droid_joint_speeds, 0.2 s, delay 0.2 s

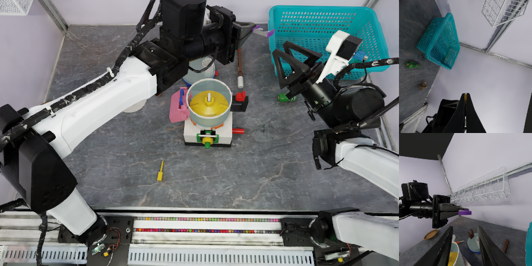R joints 8 80 28 73 -33 30, 359 -166 295, 71 64 31, 71 -64 -30, 42. L joints -39 106 91 1 17 -101, 419 -95 303, 54 -81 -23, 34 -4 94, 3. Camera 5 -2 693, 38 3 -92, 1 -100 -3

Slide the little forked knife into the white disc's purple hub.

[0.00, 0.00, 0.00, 0.00, 0.00, 0.00, 0.55, 0.00, -0.01, 0.01, -0.02, -0.01, 0.00, 1.00]
